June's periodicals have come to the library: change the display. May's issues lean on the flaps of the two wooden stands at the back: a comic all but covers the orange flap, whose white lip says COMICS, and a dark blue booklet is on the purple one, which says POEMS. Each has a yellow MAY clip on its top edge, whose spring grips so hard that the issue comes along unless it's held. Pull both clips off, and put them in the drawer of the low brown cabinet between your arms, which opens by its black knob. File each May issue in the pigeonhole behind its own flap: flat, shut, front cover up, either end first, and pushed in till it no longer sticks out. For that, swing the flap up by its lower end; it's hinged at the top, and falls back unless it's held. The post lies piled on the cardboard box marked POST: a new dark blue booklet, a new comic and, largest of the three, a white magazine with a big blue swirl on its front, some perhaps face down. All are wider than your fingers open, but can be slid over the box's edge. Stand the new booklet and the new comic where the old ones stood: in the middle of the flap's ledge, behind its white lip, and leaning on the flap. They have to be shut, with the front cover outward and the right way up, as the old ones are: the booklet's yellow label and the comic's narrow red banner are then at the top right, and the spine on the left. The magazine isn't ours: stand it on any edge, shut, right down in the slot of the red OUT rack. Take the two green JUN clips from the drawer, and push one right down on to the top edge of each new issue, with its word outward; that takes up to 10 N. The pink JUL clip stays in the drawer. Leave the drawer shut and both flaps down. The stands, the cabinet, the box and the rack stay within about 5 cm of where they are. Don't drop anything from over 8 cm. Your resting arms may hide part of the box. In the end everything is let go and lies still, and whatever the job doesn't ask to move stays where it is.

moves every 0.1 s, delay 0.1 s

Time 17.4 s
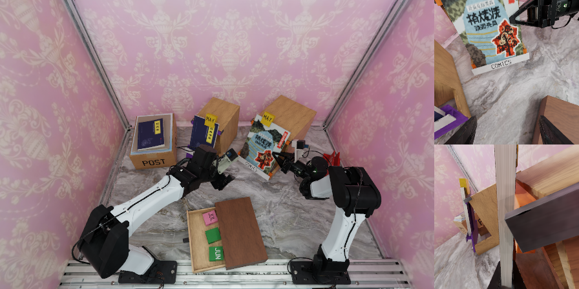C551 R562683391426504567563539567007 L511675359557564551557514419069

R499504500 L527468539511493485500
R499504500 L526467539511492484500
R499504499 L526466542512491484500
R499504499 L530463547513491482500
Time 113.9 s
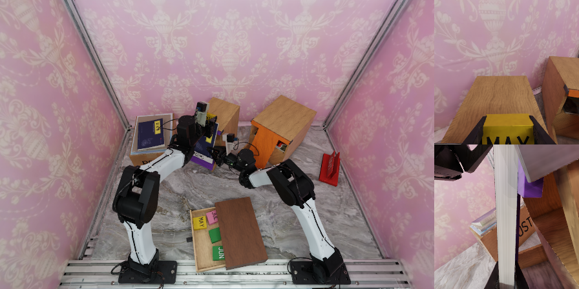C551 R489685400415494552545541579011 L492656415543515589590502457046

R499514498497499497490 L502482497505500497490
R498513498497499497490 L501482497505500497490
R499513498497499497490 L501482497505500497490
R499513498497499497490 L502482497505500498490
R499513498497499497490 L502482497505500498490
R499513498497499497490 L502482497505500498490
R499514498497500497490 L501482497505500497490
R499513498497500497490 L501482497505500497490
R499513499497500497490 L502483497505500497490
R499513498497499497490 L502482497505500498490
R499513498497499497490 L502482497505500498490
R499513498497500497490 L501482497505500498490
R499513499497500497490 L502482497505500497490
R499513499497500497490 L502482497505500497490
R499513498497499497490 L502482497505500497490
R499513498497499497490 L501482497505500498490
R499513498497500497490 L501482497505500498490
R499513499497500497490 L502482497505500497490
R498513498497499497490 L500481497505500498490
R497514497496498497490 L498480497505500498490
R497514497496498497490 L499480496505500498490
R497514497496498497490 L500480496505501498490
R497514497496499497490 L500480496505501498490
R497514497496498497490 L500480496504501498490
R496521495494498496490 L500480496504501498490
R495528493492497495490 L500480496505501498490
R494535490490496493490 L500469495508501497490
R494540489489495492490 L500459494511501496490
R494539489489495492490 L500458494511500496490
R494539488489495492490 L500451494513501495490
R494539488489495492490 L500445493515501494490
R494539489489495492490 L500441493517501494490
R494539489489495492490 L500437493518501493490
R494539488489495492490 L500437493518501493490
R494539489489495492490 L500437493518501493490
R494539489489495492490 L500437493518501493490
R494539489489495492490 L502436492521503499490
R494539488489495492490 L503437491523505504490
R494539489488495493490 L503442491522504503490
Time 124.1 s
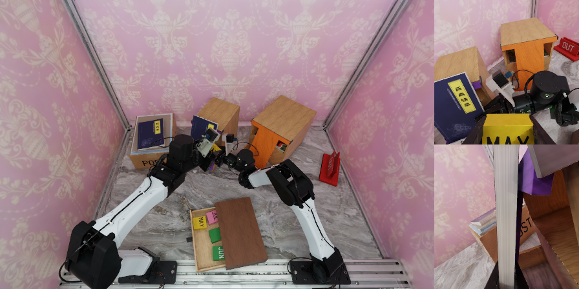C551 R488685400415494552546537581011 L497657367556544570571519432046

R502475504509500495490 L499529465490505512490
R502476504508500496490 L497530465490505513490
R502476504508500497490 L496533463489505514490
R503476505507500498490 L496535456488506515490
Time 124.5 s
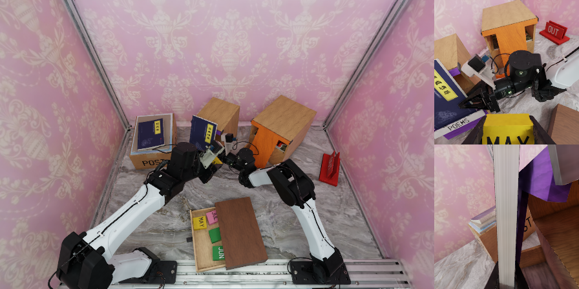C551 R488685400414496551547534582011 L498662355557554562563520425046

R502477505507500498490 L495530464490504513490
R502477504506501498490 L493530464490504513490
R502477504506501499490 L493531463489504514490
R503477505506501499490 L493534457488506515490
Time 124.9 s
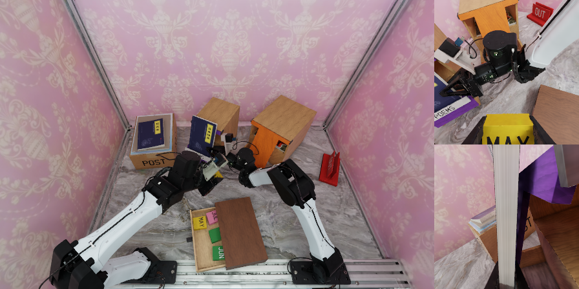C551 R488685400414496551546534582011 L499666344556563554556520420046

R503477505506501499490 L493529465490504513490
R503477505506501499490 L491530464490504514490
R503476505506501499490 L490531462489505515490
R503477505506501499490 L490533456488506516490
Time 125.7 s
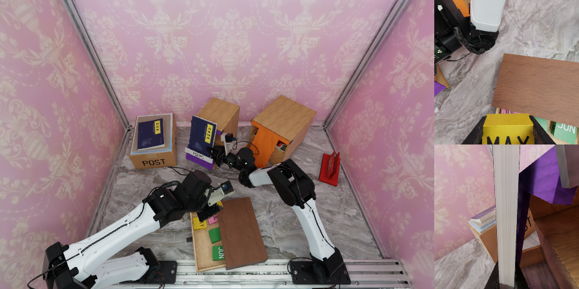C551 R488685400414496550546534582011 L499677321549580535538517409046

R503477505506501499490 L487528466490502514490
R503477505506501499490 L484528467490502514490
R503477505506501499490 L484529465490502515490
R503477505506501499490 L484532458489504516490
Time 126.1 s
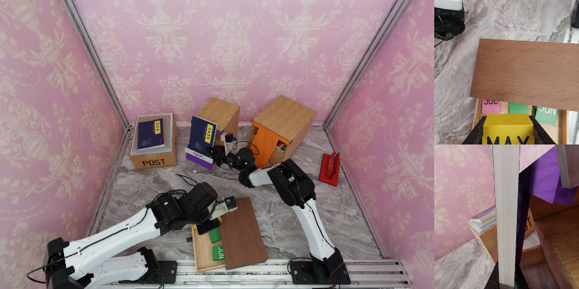C551 R488685400414496550546534582011 L498682310544586525529513405046

R503477505506501499490 L484528467491502515490
R503477505506501499490 L483531470491502515490
R503477505506501499490 L483535470492502515490
R503477505506501499490 L484536470492502515490
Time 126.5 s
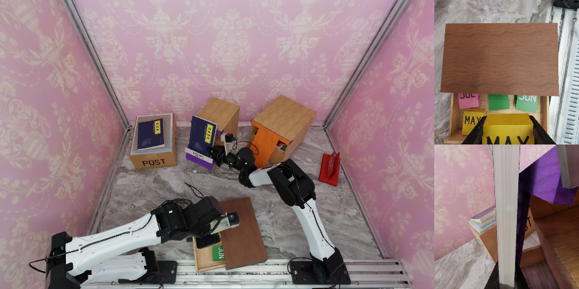C551 R488685400414497550546534582011 L497688299539591516520508402046

R503477505506501499490 L484539477493501514490
R503477505506501499490 L486537485495499512490
R503477505506501499490 L488530491497498509490
R503477505506501499490 L491527495498498507490
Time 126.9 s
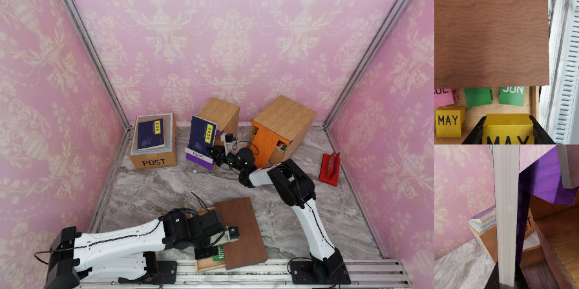C551 R488685400414497550546534582011 L495697293531595509516504401046

R503477505506501499490 L494523499499497505490
R503477505506501499490 L494524500499497505490
R503477505506501499490 L494520500499497505490
R503477505506501499490 L494518500500498505490
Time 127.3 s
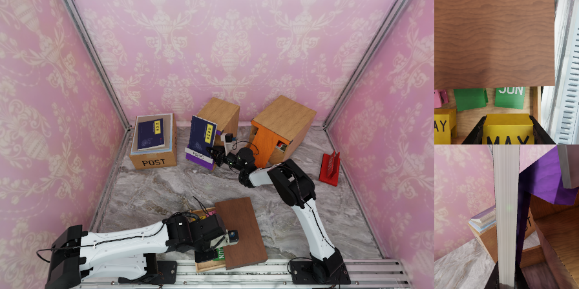C551 R488685400414497550546533582011 L495702293530595509517504401046

R503477505506501499490 L494517500500498505490
R503477505506501499490 L492518499499498505490
R503477505506501499490 L491519499499498506490
R503477505506501499490 L492519499499498506490
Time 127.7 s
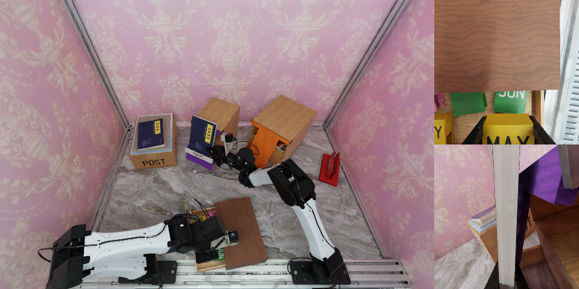C551 R488685400414497550546533582011 L495704293531595509517504401046

R503477505506501499490 L492518499499498505490
R503477505506501499490 L492515499499498505490
R503477505506501499490 L491512499499498505490
R503477505506501499490 L492510500500498505490
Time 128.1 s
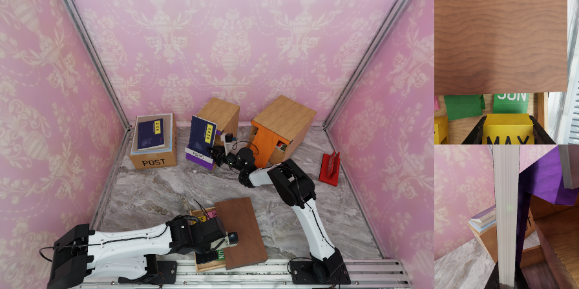C551 R488685400414497550546533582011 L495706293531595509517504401046

R503477505506501500490 L491510500500498506490
R503477505506501500490 L490510499499498506490
R504477505505501500490 L490510499499498506490
R504477505504501500490 L490510499499498506490
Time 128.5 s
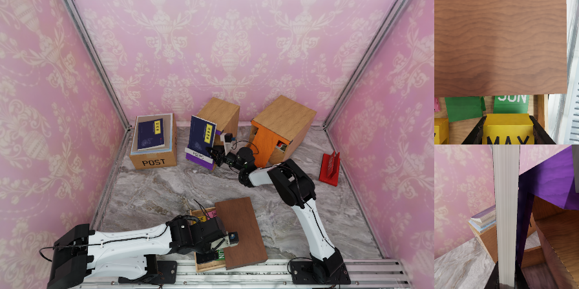C551 R488684400413497550546532583011 L495706293532594509517504401046

R504478504504501501490 L490510499499498506490
R504478504504501501490 L490510499499498506490
R504478504504501501490 L490510499499498506490
R504478504504501501490 L490509499499498506490
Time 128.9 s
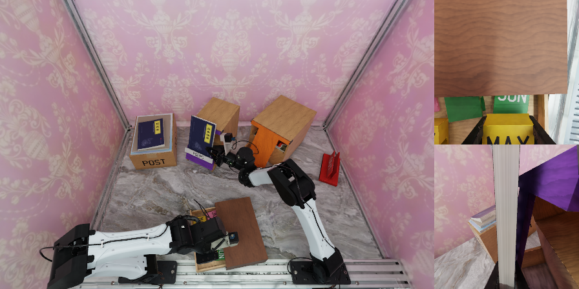C551 R488684400413497550546531583011 L495707293531595509517504402046

R504478505504502501490 L492507499499498505490
R504478505504502501490 L494504499500499504490
R504479504504501501490 L495503499500499503490
R504479504504501501490 L495503499
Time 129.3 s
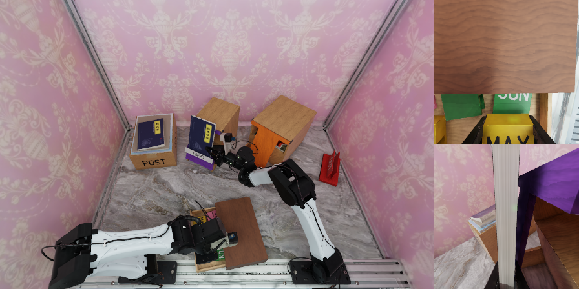C551 R487684400413497550546531583011 L494708293529595509518504402046

R504479503504501502490 L495503498
R503479503504501502490 L495503498
R503479503504501502490 L495502498
R503479503504501502490 L495502499
R503479503503501502490 L495502499
R503479503503501502490 L496502499
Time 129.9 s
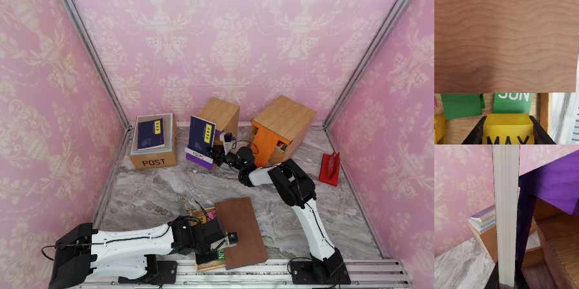C551 R487684400413498549546531583011 L494708293528595510519504402046

R503479502504501502490 L496502499
R503479502504501502490 L496502499
R503480502504501502490 L496502499
R502480502504501502490 L496502499
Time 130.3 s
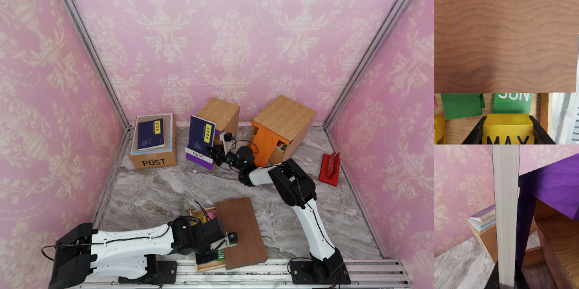C551 R487684400413498549547531583011 L494708293528595509519504402046

R502480502504501503490 L496502499
R502480502504501503490 L497501499
R503480502504501503490 L498500499
R503480502504501503490
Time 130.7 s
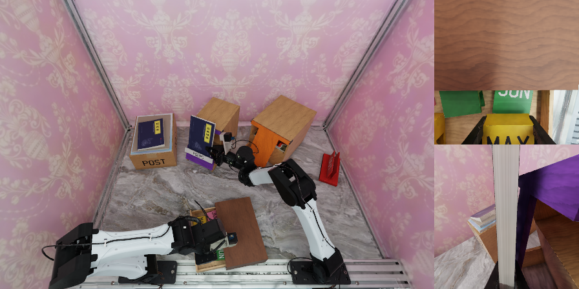C551 R487684400413498549547531583011 L493709293527596509519504402046

R503480502504501503490
R503480502504501503490
R503480502504501503490
R502480501504501503490 L497500499
R502481501504501503490 L494501499500500501490
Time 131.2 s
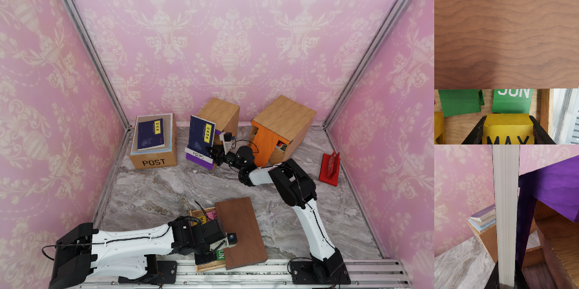C551 R487684400413499550547531583010 L493709292526596509519504402046

R502481501505501503490 L492501498
R502481501505501503490 L493500499
R502481501505500503490 L496499499
R502481501505500503490 L498499500
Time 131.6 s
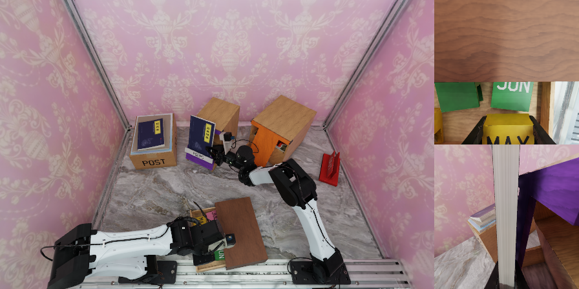C551 R487684400413499550547531583010 L491709292525596509519504402046

R502482500505500503490
R502481501505500503490
R502481501505500503490
R501481500505500503490
R501481500505500503490
R502482501505501503490
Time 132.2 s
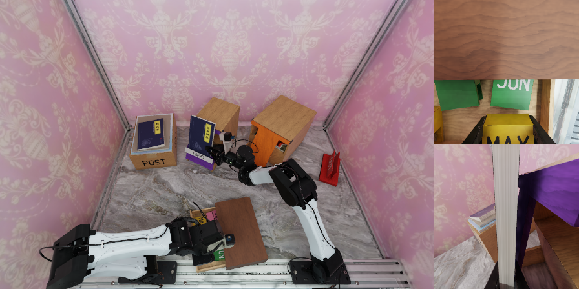C551 R487684400413500550547531583010 L491709292525596509519504402046

R502482500505500503490
R501481500505500503490
R502482500505500503490
R501482500505500503490
R502482500505500503490
R502482501505500504490
R501482500505500503490
R501482500505500503490
R502482500505500503490
R501481500505500503490
R501482500505500503490
R502482501505500504490
R502482500505500504490
R501482500506500504490
R502482500506500504490
R502481500506500504490
R501482500505500504490
R502482500505500504490 L496501499499500501490
R502482500506500504490 L491501498499500502490
R502476500506500500490 L487502497
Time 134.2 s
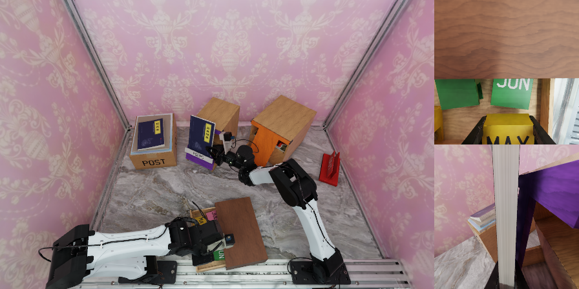C551 R487684400413500550547531582010 L490709292525596509519504402046

R503471499506499497490 L486502496499501503490
R502463495506499496490 L485503496499500504490
R501457492507499496490 L482505496498500505490
R497449486507499500490 L480506495498500506490
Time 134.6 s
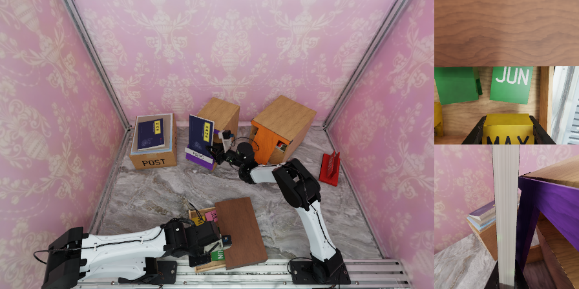C551 R487680400413506550549529582010 L487709291525596509518505402046

R493444480506499502490 L479507495498500506490
R494453482506500504490 L482506495498500506490
R491455479498500508490 L486506496498500505490
R492456480491501512490 L489505497498500505490
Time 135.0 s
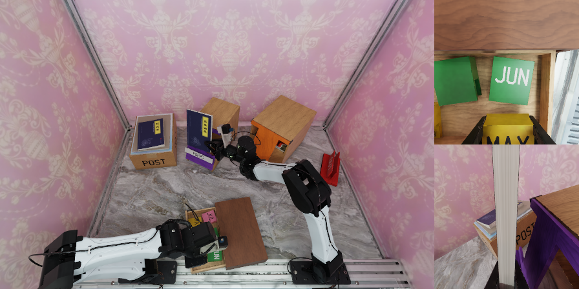C551 R485669395413506548548528583010 L485709290524597509518505402046

R495458482483502515490 L494505499498500502490
R497455485481503518490 L499504500499500500490
R499456487480504520490 L501507500499500499490
R499460488479504520490 L503509500500500498490
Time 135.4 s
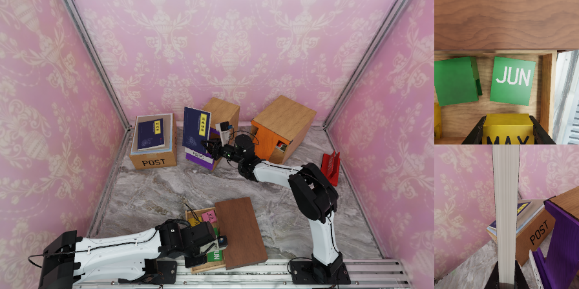C551 R483662391413508549546549574011 L485710291525596509519504402046

R499463488478504520490 L504513500
R499464487477503521490 L504515501
R499463487478503521490 L504511501
R500461488478503521490 L504506501
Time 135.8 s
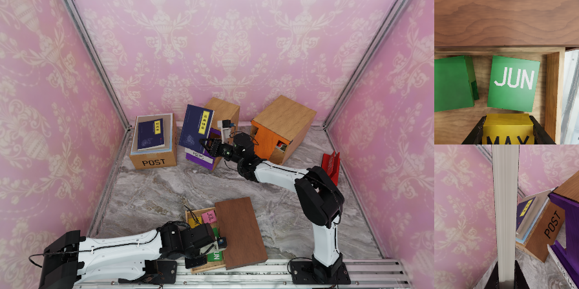C551 R483658388414510550541572557011 L485714291526596509519505402046

R500461488479504521490 L504502500500501499514
R500460488479504522490 L504501500500500499508
R499458488479504522490 L504489500499500499507
R499458488480504523490 L503478500
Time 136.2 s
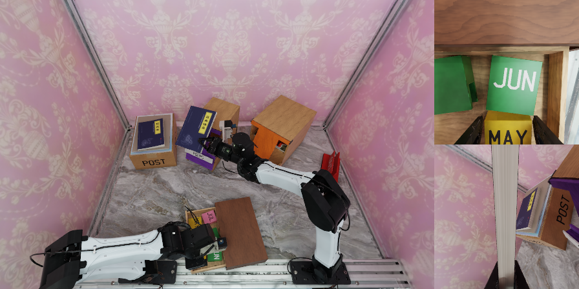C551 R482656385414512550532588534011 L485714291526596509519505402054

R500461492487503519490 L504463501
R501464496495502515490 L505453503500499497500
R501466498501502512490 L501462502
R501466499504502510490 L498469506497494495500
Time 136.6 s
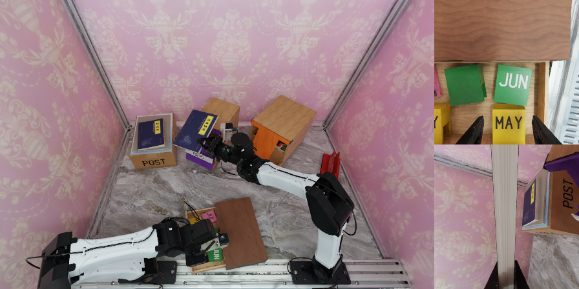C551 R482655383415513551526595518011 L487702292530595511520505402054

R501465499506501510490 L498472511495490491500
R501464498507501509490 L502472516493487485500
R500463498508501509490 L509472517493487480500
R500463498508501509490 L511476516493488478500
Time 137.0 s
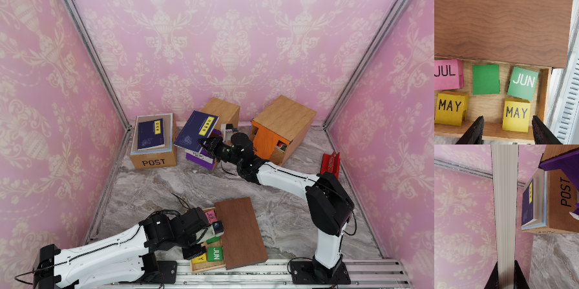C551 R482656383415514551526595516011 L485695297538592513535499406054

R500463498508500510490 L514478516494488477500
R500462498508500510490 L514481517494488476500
R500462498508500510490 L515482518494488476500
R500462498509500510490 L514481520494488475500
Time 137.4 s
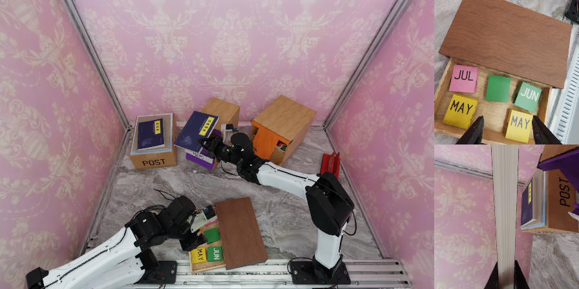C551 R482656383415515551526595516011 L486691304553583517549487414054

R500462498509500509490 L515479521494488474500
R500462498509500509490 L513477522495488473500
R500462498509500509490 L513476523496489473500
R500462498509500509490 L511475524496489473500
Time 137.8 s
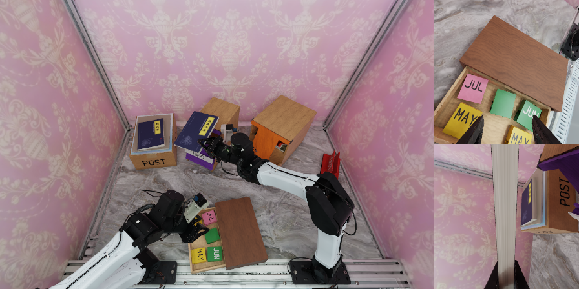C551 R482656383415515551526595516011 L486688311565572523559471424054

R500462498509500509490 L510473525496489472500
R500463498508500509490 L507472525497489472500
R499467499508500509490 L505471525497489472500
R499474499506500507490 L503468526498489472495
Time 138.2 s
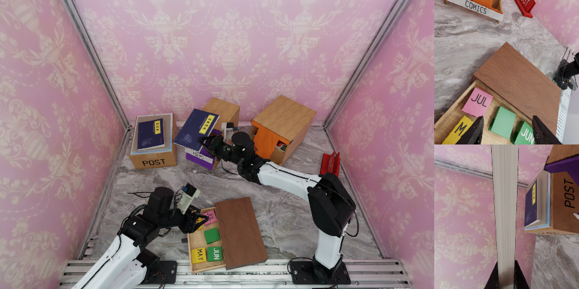C551 R483651383415510552523596519011 L486685318575558532562454437054

R498482499505500506490 L501467527498490472495
R498486500504500505490 L498467527499490472500
R498487499504500504490 L496466526499490472500
R499488500503500504490 L494464525500490473500
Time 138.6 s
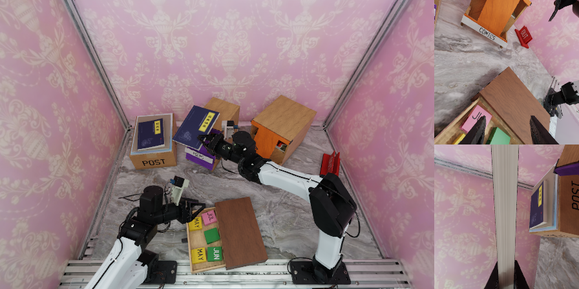C551 R483650383415508552521596520011 L484681327580541543559436450049

R499488500503500504490 L491463525500490473500
R499488500503500504490 L488462526500490473500
R499488500503500504490 L486464525499490473500
R499488500503500504490 L484463524499490474500
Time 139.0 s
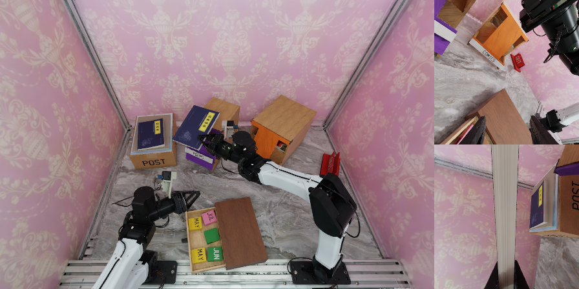C551 R482650383415508552521596520010 L479675335580524555549421463049

R499488500503500504490 L482462523500490474500
R499489500503500504490 L480461522501490474500
R499491500503500503490 L479463521501490474500
R499494500 L477462521502490475500
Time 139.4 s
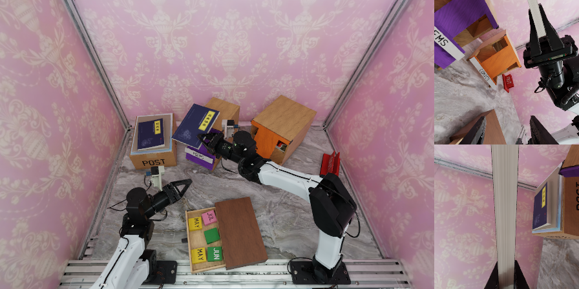C551 R482647383415505552519596522010 L472669343576509565533409475049

R499497500 L475461521503490475500
L473462522503489475500
L473463522503488474500
L474463524503489475500
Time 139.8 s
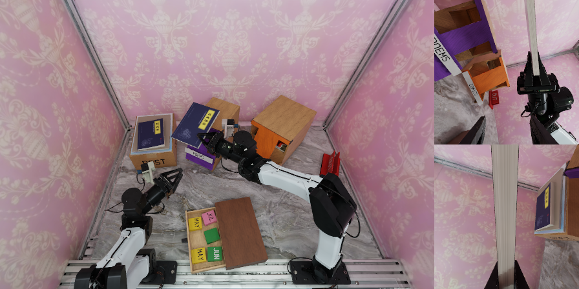C551 R482646382415504552518596523010 L465663351568496573513402484049

L476464525504489476500
L480466521505491481500
L489464520508493487500
L495465518509495491500
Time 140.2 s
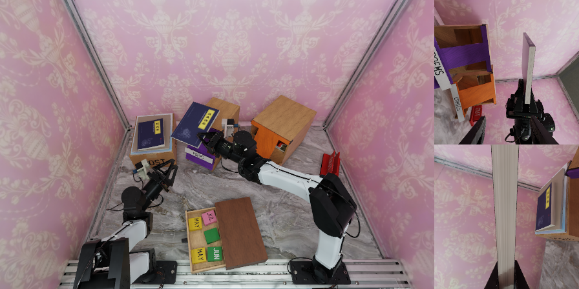C551 R482646382415503552518596523010 L459659358558488580495401488049

L499471517508497494500
L502477515506498496500
L502480512506498497500
L503481511506499497500
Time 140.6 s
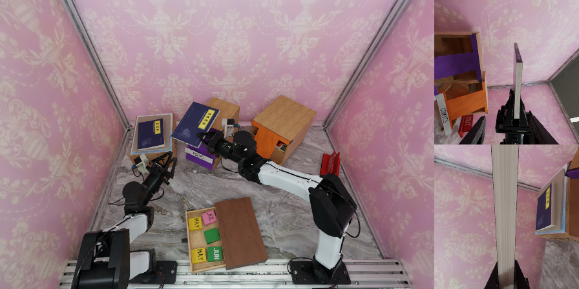C551 R482646382415503552518596523010 L459655363555483582491401486049

L502484511505499497500
L502484511505499498500
L502482510506499498500
L502483507506499498500
